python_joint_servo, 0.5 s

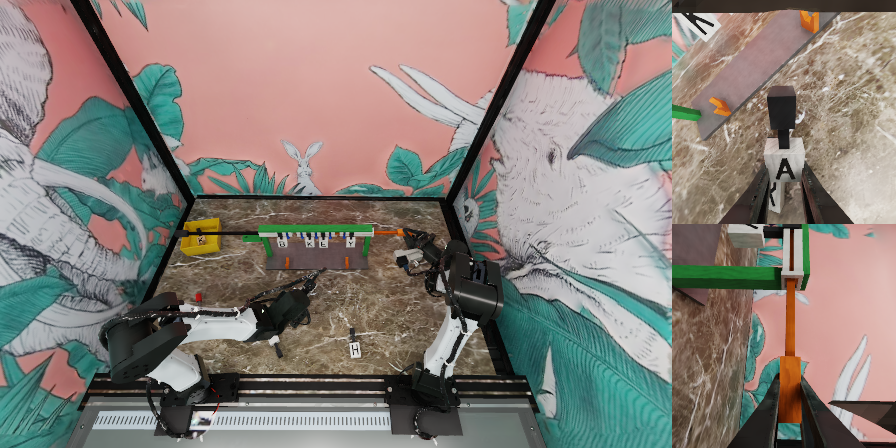R joints -17 112 41 71 -57 -90, 445 -301 160, 78 63 -1, 1 0 100, 18. L joints -61 90 35 2 -27 -5, 248 56 50, 67 -20 -72, -57 -76 -31, 29. Camera -118 -55 897, 63 -1 -78, 0 -100 1
right.servo_j([-0.304, 1.953, 0.720, 1.237, -1.001, -1.572])
right.gripper.move(0.018)
left.servo_j([-1.068, 1.574, 0.606, 0.035, -0.475, -0.087])
left.gripper.move(0.029)

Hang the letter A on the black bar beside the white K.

right.gripper.move(0.014)
left.servo_j([-0.996, 1.778, 0.451, 0.870, -0.685, -0.077])
left.gripper.move(0.000)
